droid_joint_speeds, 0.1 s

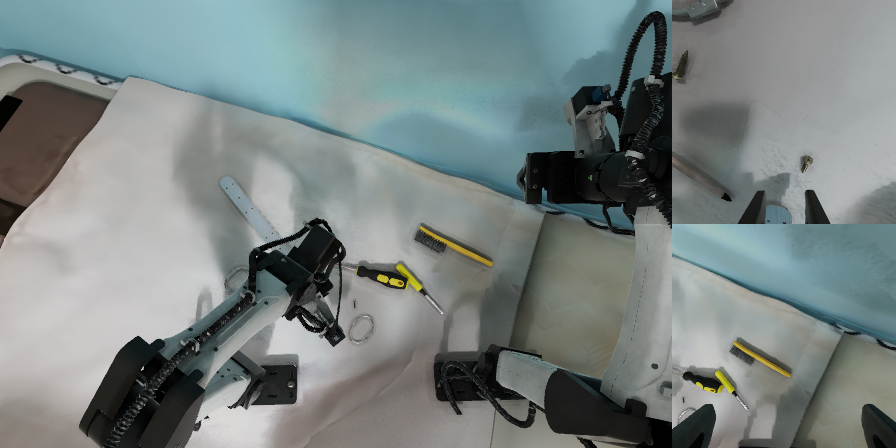R joints -13 78 100 -86 -7 -11, 273 -271 318, 45 2 -89, 1 -100 -2, 94. L joints -36 73 35 -44 -1 108, 168 111 40, 12 -6 -99, -59 80 -12, 24. Camera -7 53 867, 36 0 -93, -2 -100 -1

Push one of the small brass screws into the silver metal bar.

[0.00, 0.00, 0.00, 0.00, 0.00, 0.00, 0.00, 0.01, 0.13, -0.01, 0.01, 0.01, -0.02, 0.73]
